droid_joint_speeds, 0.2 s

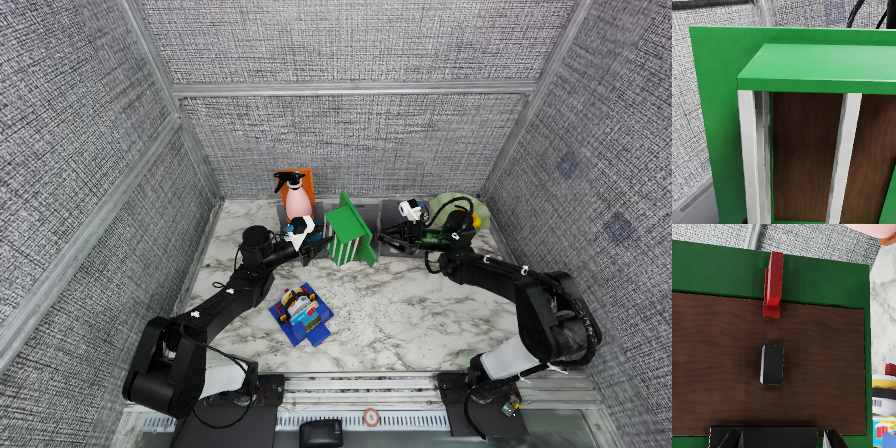R joints 13 87 43 48 -69 79, 315 -66 269, 14 99 0, 28 -4 -96, 37. L joints -16 72 36 38 46 11, 312 90 284, 46 -89 1, -87 -45 -20, 33. Camera -156 56 856, 66 1 -75, -1 -100 -2

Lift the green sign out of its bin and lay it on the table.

[0.00, 0.00, 0.00, 0.00, 0.00, 0.00, 0.61, -0.01, 0.36, -0.18, 0.79, 0.09, -0.16, 1.00]
